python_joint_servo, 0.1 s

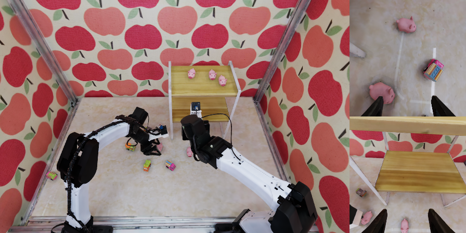R joints 39 78 64 -20 34 19, 367 -126 259, 88 0 -47, 1 -100 3, 57. L joints -25 118 86 -44 36 49, 355 32 72, -7 -61 -79, -98 -12 18, 66. Camera -110 -40 890, 63 -1 -78, -2 -100 0
right.servo_j([0.681, 1.363, 1.112, -0.340, 0.590, 0.340])
right.gripper.move(0.057)
left.servo_j([-0.429, 2.065, 1.509, -0.769, 0.621, 0.863])
left.gripper.move(0.066)

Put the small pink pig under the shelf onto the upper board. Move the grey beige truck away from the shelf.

right.servo_j([0.696, 1.358, 0.915, -0.121, 0.604, 0.346])
right.gripper.move(0.059)
left.servo_j([-0.411, 2.023, 1.548, -0.762, 0.545, 0.736])
left.gripper.move(0.069)
